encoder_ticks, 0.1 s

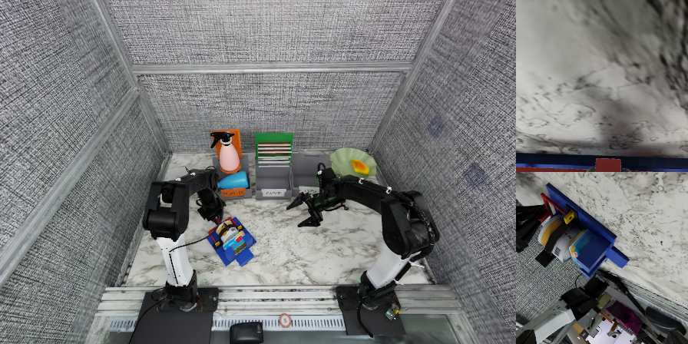R joints 17 98 62 -47 -58 50, 257 -78 124, -18 82 -54, -56 -54 -63, 78. L joints -7 110 71 -62 12 -45, 290 239 32, -21 -17 -96, 63 -78 0, 14. Camera -156 56 856, 66 1 -75, -1 -100 -2
2239,3168,2752,1518,1393,2620,78,1971,3302,2862,1345,2181,1537,14

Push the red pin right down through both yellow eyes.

2239,3168,2752,1518,1393,2620,78,1962,3292,2850,1339,2189,1525,0
